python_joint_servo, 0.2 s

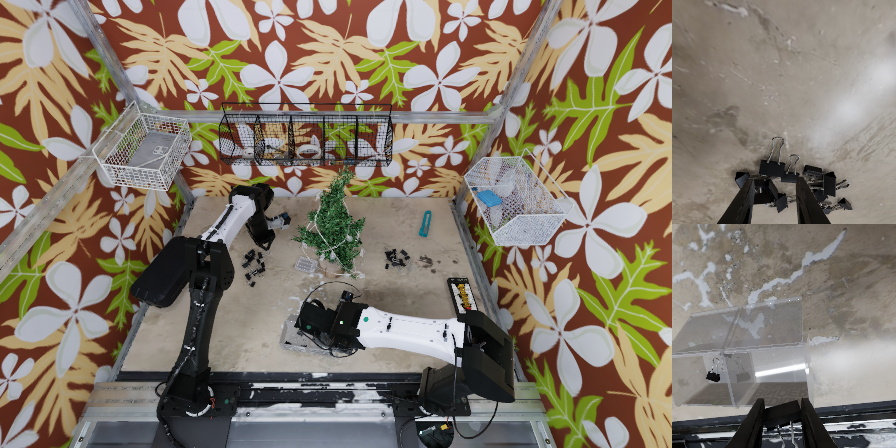R joints 69 85 59 -51 14 86, 140 -42 97, 29 12 -95, -29 -94 -20, 26. L joints -12 145 138 -83 0 42, 475 201 55, -1 0 -100, -83 -56 1, 26. Camera -116 -51 891, 64 0 -77, 0 -100 0
right.servo_j([1.201, 1.481, 1.025, -0.893, 0.239, 1.501])
right.gripper.move(0.026)
left.servo_j([-0.204, 2.536, 2.414, -1.452, -0.003, 0.737])
left.gripper.move(0.026)

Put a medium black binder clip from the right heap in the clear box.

right.servo_j([1.205, 1.525, 1.061, -0.846, 0.281, 1.512])
right.gripper.move(0.012)
left.servo_j([-0.205, 2.532, 2.409, -1.449, -0.003, 0.735])
